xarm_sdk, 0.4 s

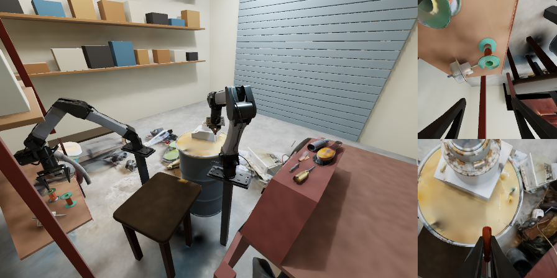R 223 -129 129, 36 18 -92, 47 -88 1, 14. L -368 481 -31, -21 -46 -86, 90 -43 2, 80. Camera -638 -481 592, 79 36 -49, 42 -91 0
right.set_servo_cartesian([222.8, -128.5, 129.1, 179.4, -23.4, 28.0])
right.set_gripper_position(127)
left.set_servo_cartesian([-368.1, 481.4, -31.3, 179.0, 30.4, 63.8])
left.set_gripper_position(741)

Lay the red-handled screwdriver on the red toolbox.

right.set_servo_cartesian([224.4, -199.8, 134.0, 179.8, -19.7, 24.4])
right.set_gripper_position(0)
left.set_servo_cartesian([-368.1, 481.4, -31.3, 178.9, 30.5, 63.8])
left.set_gripper_position(745)
